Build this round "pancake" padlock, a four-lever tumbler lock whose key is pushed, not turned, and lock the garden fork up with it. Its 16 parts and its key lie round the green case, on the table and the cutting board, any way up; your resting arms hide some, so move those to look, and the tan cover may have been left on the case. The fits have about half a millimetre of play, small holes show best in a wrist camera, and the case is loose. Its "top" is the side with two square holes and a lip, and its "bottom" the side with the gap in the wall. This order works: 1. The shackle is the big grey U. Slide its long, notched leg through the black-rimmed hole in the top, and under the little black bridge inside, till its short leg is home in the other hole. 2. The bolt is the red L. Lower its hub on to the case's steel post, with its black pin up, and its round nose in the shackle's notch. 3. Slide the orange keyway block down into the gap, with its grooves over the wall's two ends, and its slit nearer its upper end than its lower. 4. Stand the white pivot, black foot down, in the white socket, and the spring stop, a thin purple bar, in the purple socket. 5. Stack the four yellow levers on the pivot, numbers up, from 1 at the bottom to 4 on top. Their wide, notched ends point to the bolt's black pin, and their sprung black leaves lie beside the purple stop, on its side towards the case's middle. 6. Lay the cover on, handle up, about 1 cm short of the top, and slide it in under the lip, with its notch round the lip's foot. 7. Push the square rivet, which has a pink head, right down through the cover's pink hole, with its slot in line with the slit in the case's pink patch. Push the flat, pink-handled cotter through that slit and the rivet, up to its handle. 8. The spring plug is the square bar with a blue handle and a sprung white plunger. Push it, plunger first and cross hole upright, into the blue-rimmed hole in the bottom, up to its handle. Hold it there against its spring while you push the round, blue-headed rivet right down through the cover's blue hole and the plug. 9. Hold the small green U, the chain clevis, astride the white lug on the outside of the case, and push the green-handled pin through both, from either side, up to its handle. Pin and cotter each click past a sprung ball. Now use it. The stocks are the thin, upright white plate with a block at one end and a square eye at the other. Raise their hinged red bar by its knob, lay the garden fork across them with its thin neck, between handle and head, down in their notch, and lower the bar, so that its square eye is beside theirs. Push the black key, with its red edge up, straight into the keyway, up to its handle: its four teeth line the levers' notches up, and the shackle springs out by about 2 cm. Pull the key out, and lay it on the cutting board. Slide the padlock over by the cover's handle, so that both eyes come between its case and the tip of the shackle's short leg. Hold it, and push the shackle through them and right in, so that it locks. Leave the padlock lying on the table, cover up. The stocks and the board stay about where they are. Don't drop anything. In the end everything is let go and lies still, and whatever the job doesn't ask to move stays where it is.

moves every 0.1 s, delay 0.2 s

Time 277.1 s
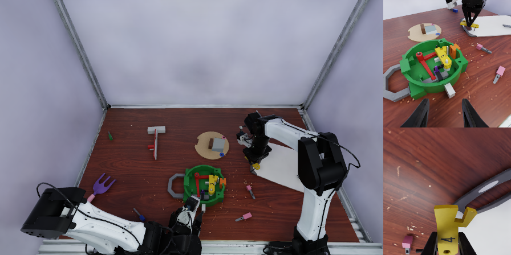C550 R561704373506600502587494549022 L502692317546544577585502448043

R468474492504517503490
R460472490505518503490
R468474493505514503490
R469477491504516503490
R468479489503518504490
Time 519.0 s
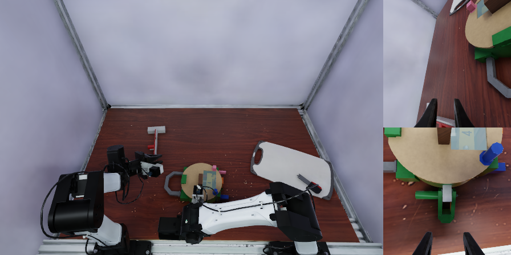C550 R503701315514586548599491489035 L461694373576532557506583445023

L443524541506472518500
L441530541504471518500
L443533537501472516500
L446528534501473515500
L448523532501474515500
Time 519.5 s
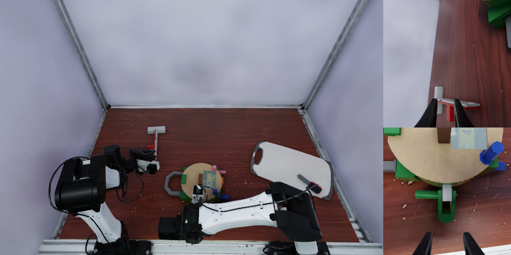C550 R503701315514587548599491489035 L454699381568532566504588453023

L453520526499475513500
L458520525498476512500
L462521524496477511500
L463523525495477511500
L465524524495477510500
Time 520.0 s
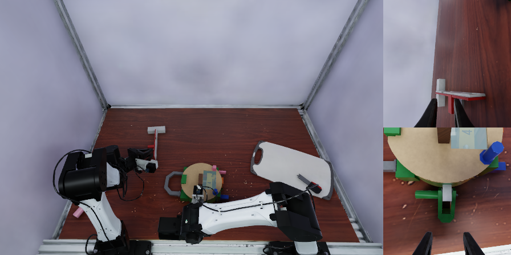C550 R503701315514587548599491489035 L450701386565530570502591458023

L466524524495477510500
L467524523494477509500
L467522522494477509500
L465520520494477509500
L464520518494477508500
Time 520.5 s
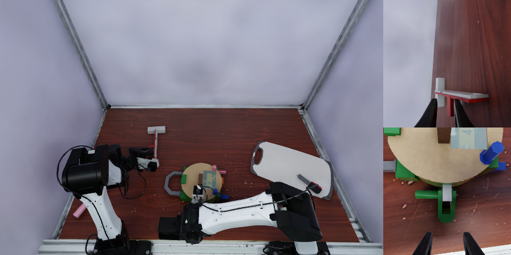C550 R503701315514587548599491489035 L451703389564531571501591459023

L464520516493477508500
L464520516493478508500
L464520516493478508500
L464520516493478508500
L466520514493479507500
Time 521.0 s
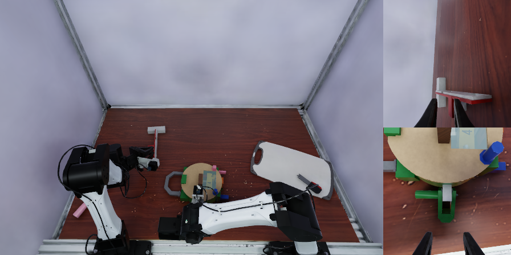C550 R503701315514587548599491489035 L451703390563531572501592460023

L469518512493480507500
L472514511495482507500
L475510510497484507500
L479507509498487506500
L483505508499489505500
